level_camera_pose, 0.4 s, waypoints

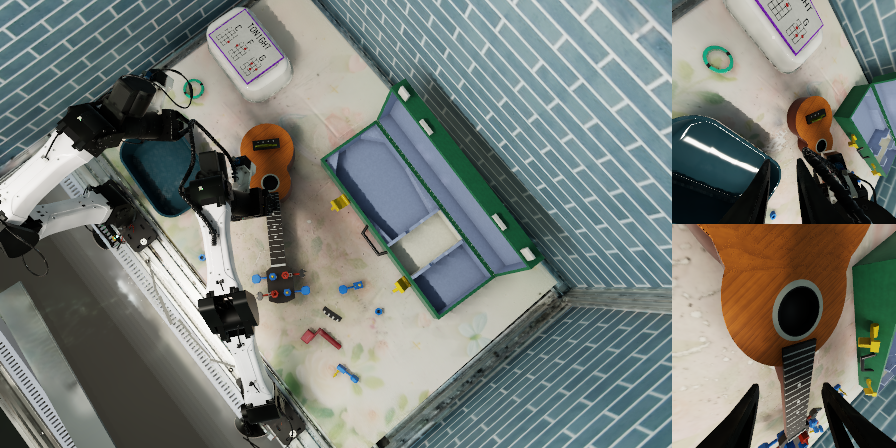R -178 1194 191, 44 90 4, 89 -44 8, 61. L -343 1075 361, 46 85 27, 89 -44 -15, 28. Camera 1269, 0 99 13, 100 0 0
R456799298544590504589456508061 L414769340546585527589456485028

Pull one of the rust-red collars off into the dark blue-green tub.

R455792296540591512591459509061 L416770331547586517587451509027
